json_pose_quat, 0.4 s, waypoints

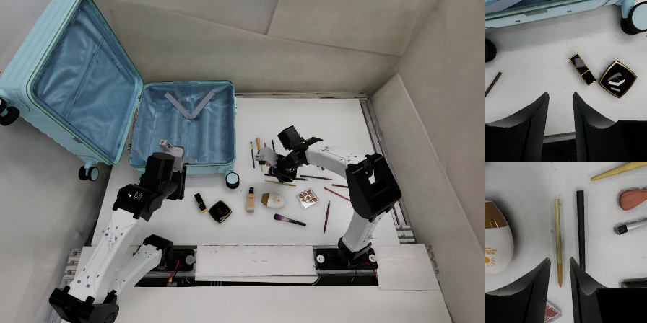R 297 -110 45, 8 41 -91, 98 -21 -1, 23. L 198 249 188, 65 -11 -75, -17 -98 0, 28. Camera -168 40 965, 51 0 -86, -1 -100 0
{"right": {"position": [0.297, -0.110, 0.045], "rotation": [0.140, -0.760, -0.613, -0.163], "gripper": 0.023}, "left": {"position": [0.198, 0.249, 0.188], "rotation": [0.030, 0.931, -0.083, 0.354], "gripper": 0.028}}

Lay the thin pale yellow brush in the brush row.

{"right": {"position": [0.298, -0.108, 0.019], "rotation": [0.138, -0.758, -0.615, -0.165]}, "left": {"rotation": [0.029, 0.931, -0.082, 0.354]}}
